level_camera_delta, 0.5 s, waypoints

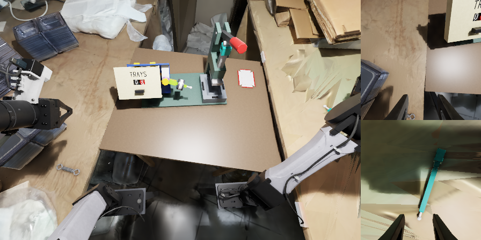R 618 441 275, 39 90 -19, -58 8 -81, 39. L -318 371 193, 4 85 53, 100 0 -8, 40. Camera 599, 1 91 41, 100 -1 0

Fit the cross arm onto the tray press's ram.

R503511471489507504499 L500500500500500500501
